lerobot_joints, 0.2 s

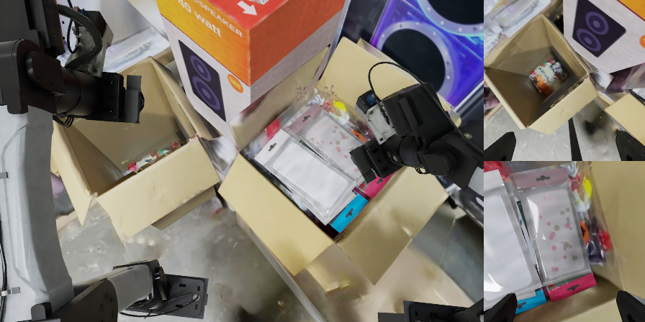R joints 35 89 68 -43 8 -5, 316 -114 568, 43 15 -89, 58 -80 15, 92. L joints 14 78 99 -83 7 12, 280 359 737, 48 0 -88, 0 -100 0, 92. Camera -3 101 1200, 39 7 -92, 11 -99 -3
{"right_j1.pos": 35.2, "right_j2.pos": 88.7, "right_j3.pos": 68.4, "right_j4.pos": -43.3, "right_j5.pos": 7.5, "right_j6.pos": -4.7, "right_grip.pos": 100, "left_j1.pos": 13.8, "left_j2.pos": 77.6, "left_j3.pos": 98.6, "left_j4.pos": -83.1, "left_j5.pos": 6.7, "left_j6.pos": 12.2, "left_grip.pos": 100}

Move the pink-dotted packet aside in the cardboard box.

{"right_j1.pos": 36.8, "right_j2.pos": 96.6, "right_j3.pos": 74.4, "right_j4.pos": -43.9, "right_j5.pos": 5.0, "right_j6.pos": -9.9, "right_grip.pos": 100, "left_j1.pos": 13.8, "left_j2.pos": 77.6, "left_j3.pos": 98.6, "left_j4.pos": -83.1, "left_j5.pos": 6.7, "left_j6.pos": 12.2, "left_grip.pos": 100}
